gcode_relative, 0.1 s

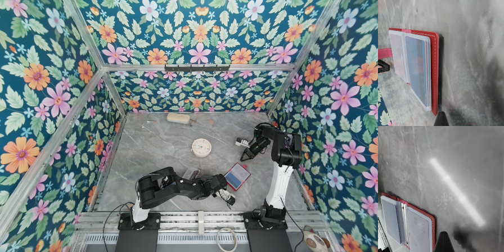R 326 -272 21, -29 60 -74, 52 -55 -65, 0. L 179 -123 29, 41 -59 -70, -49 50 -71, 0. Camera -110 62 911, 62 0 -78, 0 -100 0

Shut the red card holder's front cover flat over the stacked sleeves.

T1 G91 G1 X-0.3 Y-0.1 Z-0.6
T2 G91 G1 X-0.4 Y-0.1 Z0.4
